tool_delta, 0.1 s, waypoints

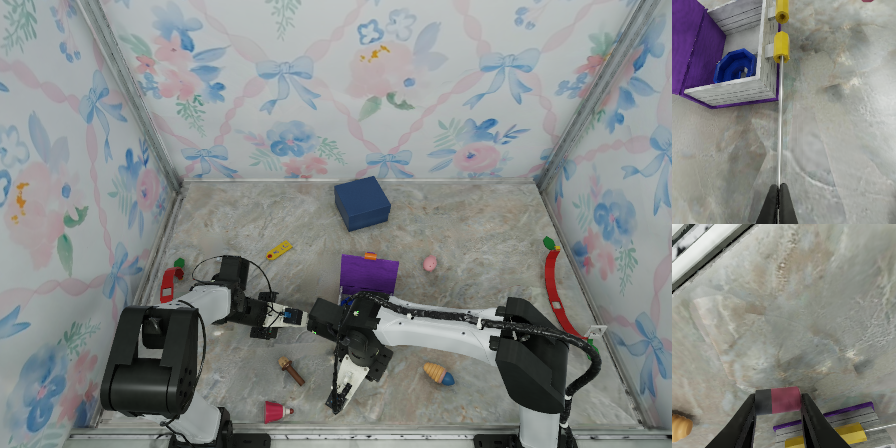R 55 827 271, 4 100 2, -84 3 54, 32. L -98 841 378, 73 68 11, -15 31 -94, 3. Camera 881, 0 78 62, 100 0 0

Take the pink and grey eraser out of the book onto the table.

R508499496499503497495 L500500500500501500497
